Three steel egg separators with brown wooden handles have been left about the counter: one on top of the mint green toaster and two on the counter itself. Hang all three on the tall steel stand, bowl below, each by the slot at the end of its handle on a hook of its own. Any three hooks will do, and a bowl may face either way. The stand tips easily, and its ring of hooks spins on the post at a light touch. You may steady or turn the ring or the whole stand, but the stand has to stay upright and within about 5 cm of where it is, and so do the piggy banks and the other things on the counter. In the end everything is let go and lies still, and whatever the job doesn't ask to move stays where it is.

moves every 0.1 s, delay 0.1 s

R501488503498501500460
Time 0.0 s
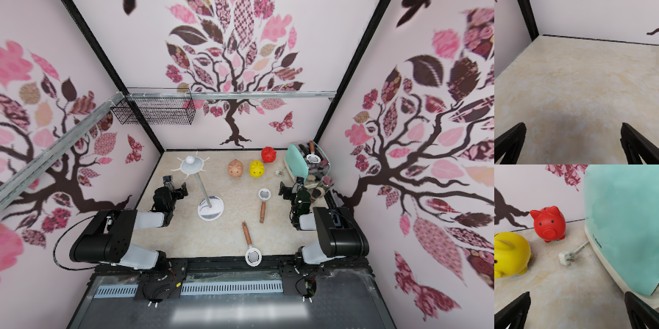C551 R562676364501525597599515495095 L400681362481535592598500520095

R503476507496501499460
R498455512490504498471
R493443515483506497492
R491449512474508496500
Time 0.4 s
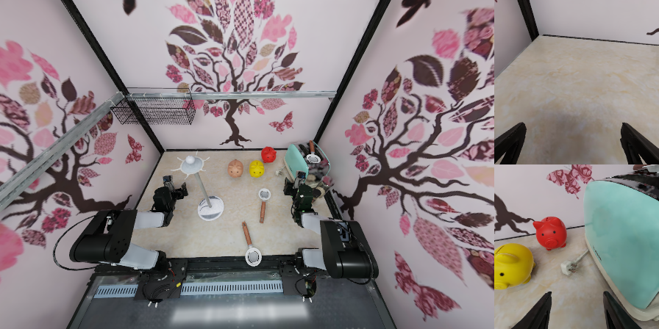C551 R562664367502525597599514494051 L400681362481535592598500520095

R494466506466510495500
R509490504463511495500
R520500505463511495500
R530507507469509495500
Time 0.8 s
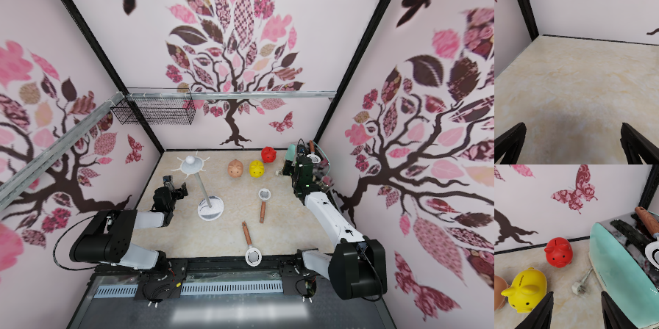C551 R558641375507541591599510488049 L400681362481535592598500520095

R535504510475508496500
R533502508481506497500
R531499512486503498500
R530496516489500498500
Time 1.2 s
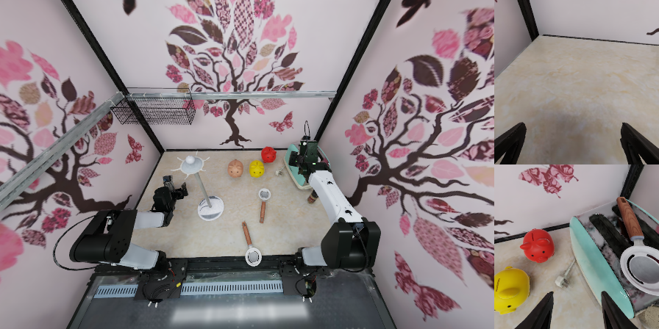C551 R568640381516559579597504477049 L400681362481535592598500520095

R533494520491499499500
R523496515493498499500
R521496515494498499500
R523495517494497499500
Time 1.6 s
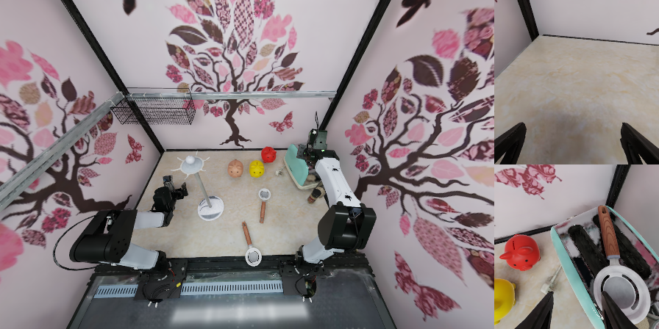C551 R579638387519565574596502473049 L400681362481535592598500520095

R529492524495498499500
R527494519496499499500
R523498514495498499500
R517499512495497500500
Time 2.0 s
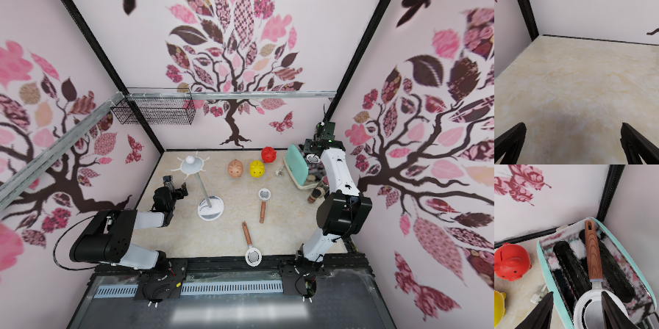C551 R588636394520567571596501472049 L400681362481535592598500520095

R516498513496497500500
R515499511496498500500
R512501508496498500500
R509501507497498500500
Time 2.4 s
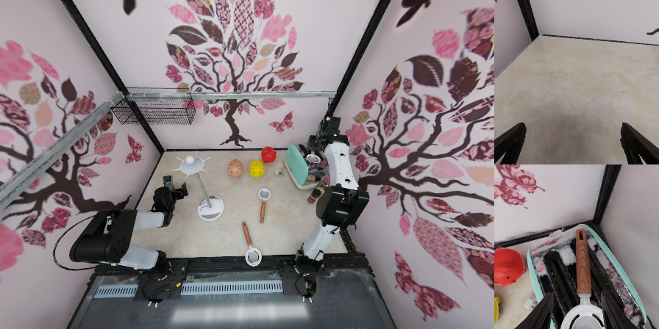C551 R594635398519569570596500473049 L400681362481535592598500520095

R506502504497498500500
R506503504
R506503505
R507503507
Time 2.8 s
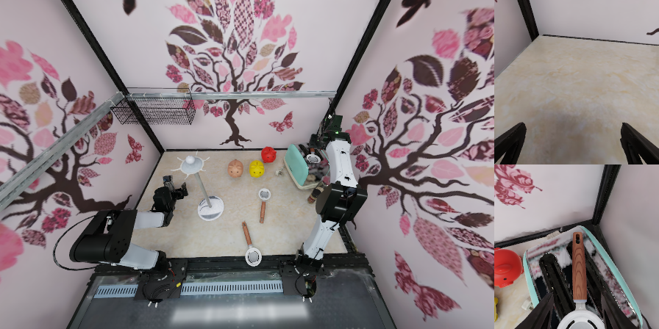C551 R596635400519570569596500473049 L400681362481535592598500520095

R508504507
R506503506
R504503504
R502501503
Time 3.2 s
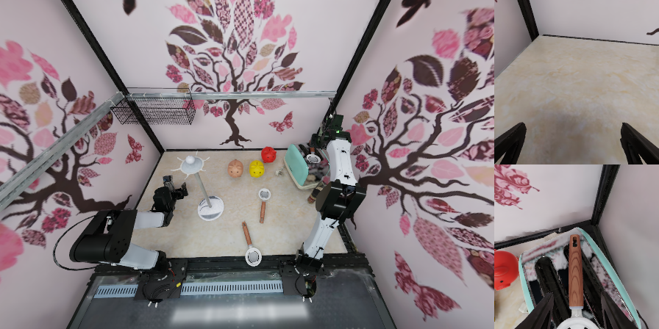C551 R597636401519571568596500473049 L400681362481535592598500520095

R502500503
R502500502
R502500502
R502501502
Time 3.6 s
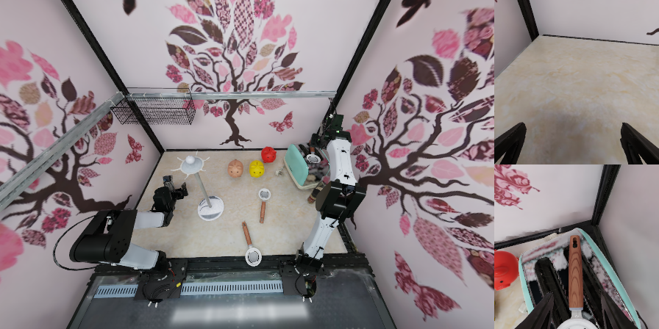C551 R597636401519571568597500474049 L400681362481535592598500520095

R501501501
hold
hold
hold
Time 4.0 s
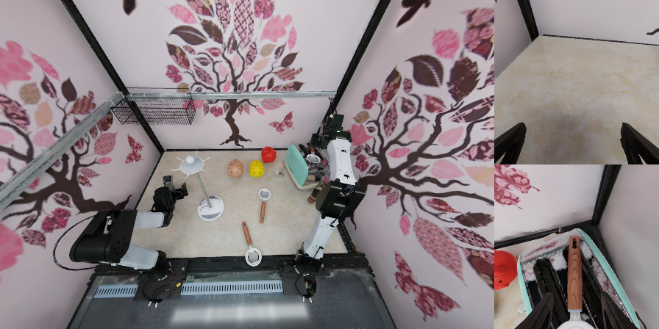C551 R598636402518571568597499475049 L400681362481535592598500520095

R501512509
R501522516
R502528520
R501528521
R501523518
R501517516
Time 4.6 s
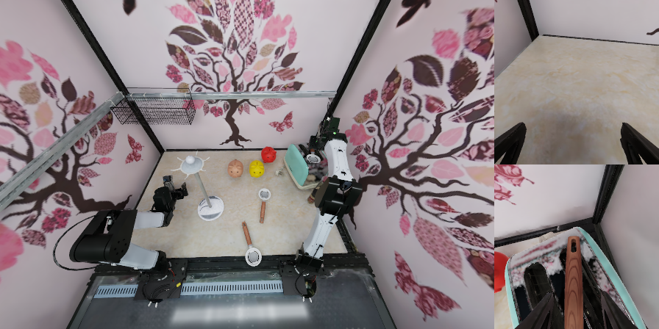C551 R599644406518572567597500475049 L400681362481535592598500520095

R501513514
R501512513
R501512511
R500512510
